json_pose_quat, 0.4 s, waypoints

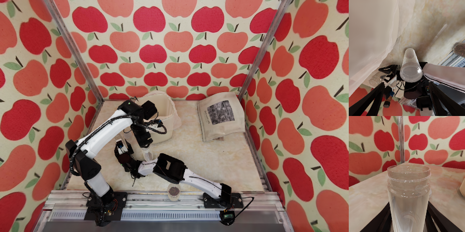R 309 294 51, 88 48 -4, 48 -88 -1, 53. L 242 118 216, 4 0 -100, -85 -53 -4, 86. Camera -146 -42 877, 64 0 -77, 1 -100 1
{"right": {"position": [0.309, 0.294, 0.051], "rotation": [0.173, -0.698, -0.176, -0.672], "gripper": 0.053}, "left": {"position": [0.242, 0.118, 0.216], "rotation": [0.013, -0.874, 0.486, -0.018], "gripper": 0.086}}

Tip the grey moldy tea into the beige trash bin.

{"right": {"position": [0.309, 0.293, 0.042], "rotation": [0.162, -0.706, -0.192, -0.662], "gripper": 0.093}, "left": {"position": [0.237, 0.113, 0.221], "rotation": [0.002, -0.873, 0.487, -0.026]}}
